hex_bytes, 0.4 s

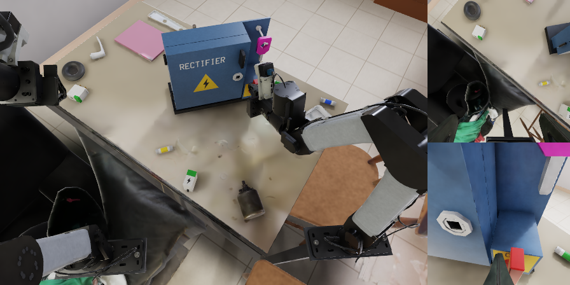R 122 589 496, -38 29 88, 92 1 40, 0. L -325 389 305, -5 88 46, 100 1 8, 92. Camera 693, 2 88 47, 100 -2 0

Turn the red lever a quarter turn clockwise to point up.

8027FD80280280D804FFF800800800800800800000
